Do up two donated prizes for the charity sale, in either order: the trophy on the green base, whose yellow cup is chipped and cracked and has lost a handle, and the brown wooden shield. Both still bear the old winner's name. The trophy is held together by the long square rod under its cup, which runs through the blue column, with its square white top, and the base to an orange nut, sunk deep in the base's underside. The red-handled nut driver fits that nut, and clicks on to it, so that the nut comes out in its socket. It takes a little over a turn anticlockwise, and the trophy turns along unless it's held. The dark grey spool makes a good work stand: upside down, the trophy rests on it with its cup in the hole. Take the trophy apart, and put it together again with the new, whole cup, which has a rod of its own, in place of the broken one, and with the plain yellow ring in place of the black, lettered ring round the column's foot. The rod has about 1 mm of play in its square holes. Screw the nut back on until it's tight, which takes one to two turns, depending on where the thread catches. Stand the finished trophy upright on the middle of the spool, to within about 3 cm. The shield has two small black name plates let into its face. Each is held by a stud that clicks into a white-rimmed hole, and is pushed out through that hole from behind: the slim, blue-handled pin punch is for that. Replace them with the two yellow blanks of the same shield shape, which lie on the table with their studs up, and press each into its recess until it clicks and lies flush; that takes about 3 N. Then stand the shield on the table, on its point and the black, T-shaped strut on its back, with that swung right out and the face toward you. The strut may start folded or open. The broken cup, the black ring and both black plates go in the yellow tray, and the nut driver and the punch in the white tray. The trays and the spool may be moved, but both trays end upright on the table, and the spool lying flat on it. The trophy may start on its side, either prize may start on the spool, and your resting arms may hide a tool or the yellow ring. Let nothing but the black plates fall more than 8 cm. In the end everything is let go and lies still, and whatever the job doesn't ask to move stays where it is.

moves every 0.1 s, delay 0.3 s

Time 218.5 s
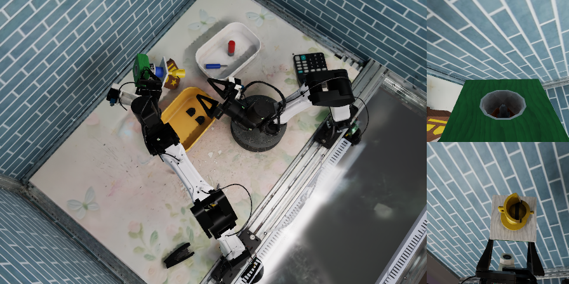C574 R494789374417476549461590479088 L447781381478524595536412531072

R494515515523503476463 L497500500
R492520514523502474463 L497501500
R492521513523501474480 L497501500
R492520514522500475500 L497502499
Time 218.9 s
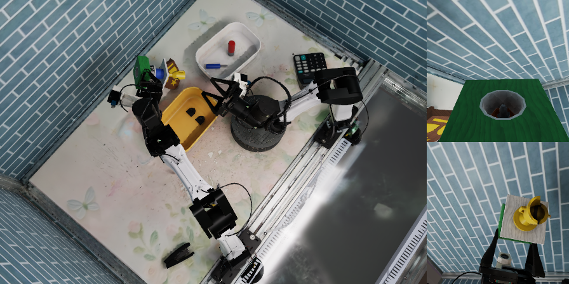C574 R495787378416478550472596496071 L447782382478523595537412529072

R492519516522499476500 L497503499
R492519517521499476500 L498503500
R493518517520498476500 L498503500
R494516517520498477500 L500503501
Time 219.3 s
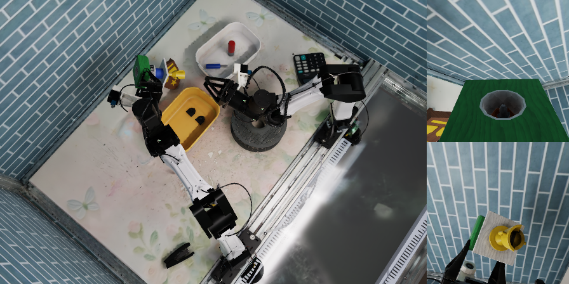C574 R494791383414487550492599514052 L447782382478522595537412529072

R494514517519497478500 L501502501
R495513518519496478500
R496513519519496478500
R497513520518495478500
